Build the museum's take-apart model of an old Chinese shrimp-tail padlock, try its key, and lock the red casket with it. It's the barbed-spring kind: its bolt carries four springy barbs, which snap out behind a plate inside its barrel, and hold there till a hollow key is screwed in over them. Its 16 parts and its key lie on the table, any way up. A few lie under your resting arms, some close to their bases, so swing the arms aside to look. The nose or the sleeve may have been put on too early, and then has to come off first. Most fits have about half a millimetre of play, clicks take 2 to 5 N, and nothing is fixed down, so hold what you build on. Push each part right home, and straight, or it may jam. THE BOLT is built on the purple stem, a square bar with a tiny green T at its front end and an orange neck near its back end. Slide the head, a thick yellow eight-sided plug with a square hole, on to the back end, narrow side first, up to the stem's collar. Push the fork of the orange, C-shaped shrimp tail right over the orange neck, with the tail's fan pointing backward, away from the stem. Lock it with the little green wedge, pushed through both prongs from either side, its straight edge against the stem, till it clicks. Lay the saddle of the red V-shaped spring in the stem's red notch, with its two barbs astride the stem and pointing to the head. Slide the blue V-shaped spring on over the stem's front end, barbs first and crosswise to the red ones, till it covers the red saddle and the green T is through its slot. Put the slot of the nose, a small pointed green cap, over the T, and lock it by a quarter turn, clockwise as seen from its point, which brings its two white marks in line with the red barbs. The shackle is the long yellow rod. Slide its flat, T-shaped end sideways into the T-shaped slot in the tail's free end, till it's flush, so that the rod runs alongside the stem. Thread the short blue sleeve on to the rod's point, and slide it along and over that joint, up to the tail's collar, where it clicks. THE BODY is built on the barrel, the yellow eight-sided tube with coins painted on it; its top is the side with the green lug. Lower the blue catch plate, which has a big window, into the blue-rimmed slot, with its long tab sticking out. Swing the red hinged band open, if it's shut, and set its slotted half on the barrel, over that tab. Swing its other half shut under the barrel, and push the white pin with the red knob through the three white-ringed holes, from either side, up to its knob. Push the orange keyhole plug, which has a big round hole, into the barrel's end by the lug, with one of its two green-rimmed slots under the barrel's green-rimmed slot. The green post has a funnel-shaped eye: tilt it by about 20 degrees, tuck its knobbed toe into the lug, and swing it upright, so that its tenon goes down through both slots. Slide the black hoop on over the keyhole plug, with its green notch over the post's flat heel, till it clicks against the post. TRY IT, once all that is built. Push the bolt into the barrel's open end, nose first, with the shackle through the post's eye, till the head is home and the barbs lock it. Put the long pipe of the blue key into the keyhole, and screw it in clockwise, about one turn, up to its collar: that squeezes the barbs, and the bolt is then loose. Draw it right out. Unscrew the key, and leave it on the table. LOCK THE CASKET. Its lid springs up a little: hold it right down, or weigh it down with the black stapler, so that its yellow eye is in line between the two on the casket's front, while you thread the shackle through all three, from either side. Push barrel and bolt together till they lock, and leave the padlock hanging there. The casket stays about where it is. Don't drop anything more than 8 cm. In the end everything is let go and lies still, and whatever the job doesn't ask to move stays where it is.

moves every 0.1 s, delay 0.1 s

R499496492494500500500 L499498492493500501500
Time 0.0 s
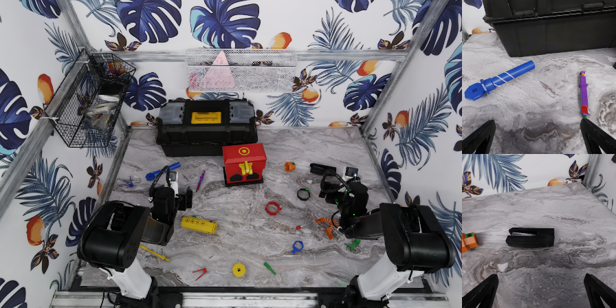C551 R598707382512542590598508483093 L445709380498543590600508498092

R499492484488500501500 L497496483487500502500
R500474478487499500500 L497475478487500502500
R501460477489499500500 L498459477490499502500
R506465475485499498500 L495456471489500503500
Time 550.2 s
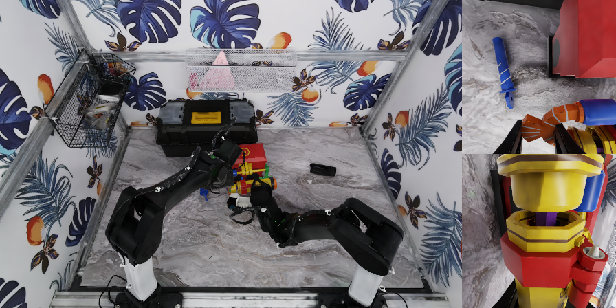C551 R520697376488534593494406533041 L486694377497590543599497512033

R495498500
R496498500
R495498500
R494498500
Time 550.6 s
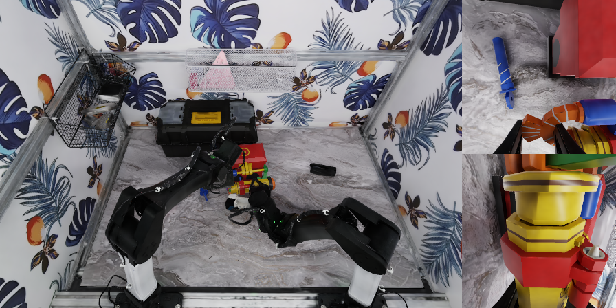C551 R519697376487533593494406533041 L486694377497590543599497512033

R493498500
R493499499
R492499499
R490499499
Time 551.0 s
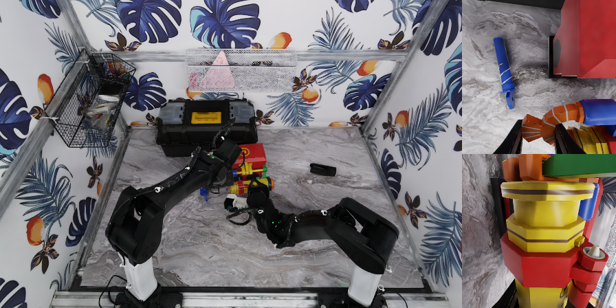C551 R518697376488532594494405532041 L486694377497590543599498512033

R489499499
R488500499 L502500500
R492500499 L502499500
R497500500
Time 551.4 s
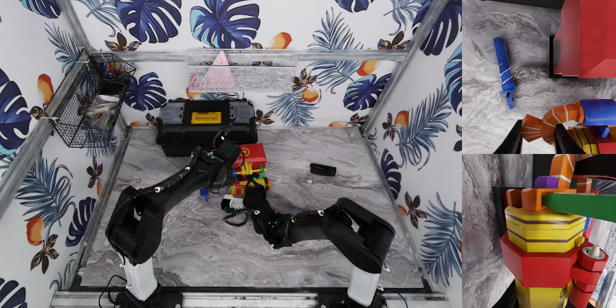C551 R515697375487532594494405532041 L486695377497590543599498512033

R498499500
R498499500
R498499500
R498499500
R498499500
R498499500
R498500500
R500500500 L500500500
R502499500499500499490
R504500500
R505500500
R507500500499501499490
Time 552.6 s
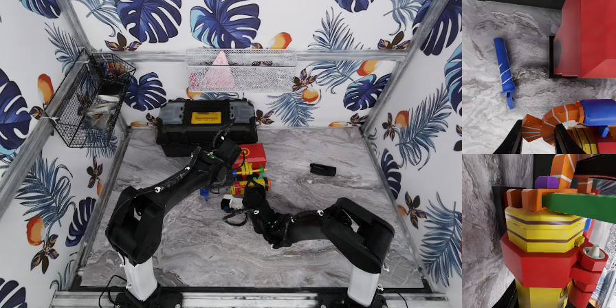C551 R515697375488532594494405532041 L486695377497590543599498512033

R509500500
R511500500498501499490
R513500500
R512500500
R512499500
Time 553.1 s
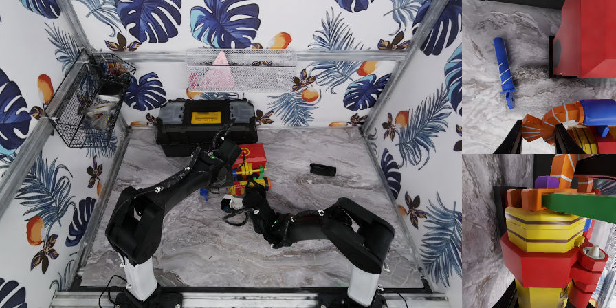C551 R516697375488533594494406532041 L486695377497590543599497512033

R511499500
R511500500
R511500500
R511500500
R510500499
